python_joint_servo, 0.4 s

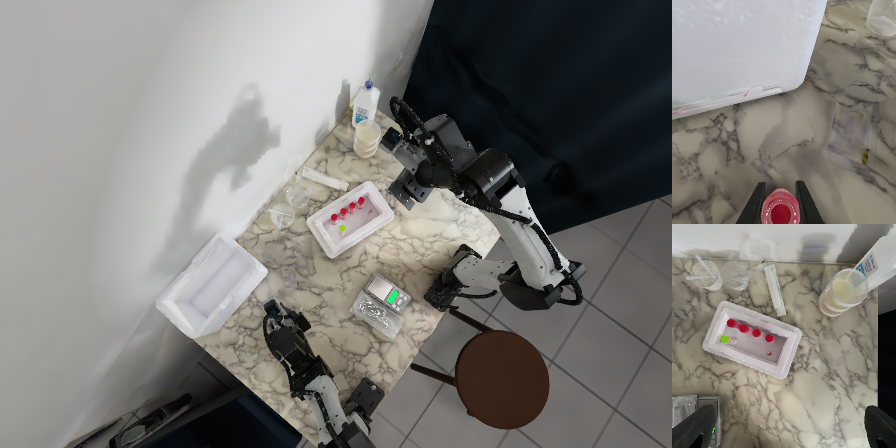R joints -12 76 99 -84 -5 -12, 273 -270 319, 50 0 -87, 3 -100 2, 94. L joints -14 84 19 27 3 2, 326 138 41, 75 -25 -62, -32 -95 0, 18. Camera 214 39 1088, 13 -17 -98, -78 -62 0
right.servo_j([-0.204, 1.323, 1.721, -1.460, -0.096, -0.214])
right.gripper.move(0.094)
left.servo_j([-0.251, 1.458, 0.328, 0.463, 0.060, 0.043])
left.gripper.move(0.018)

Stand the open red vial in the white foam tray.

left.servo_j([-0.335, 1.177, 0.581, -0.062, -0.006, -0.009])
left.gripper.move(0.014)
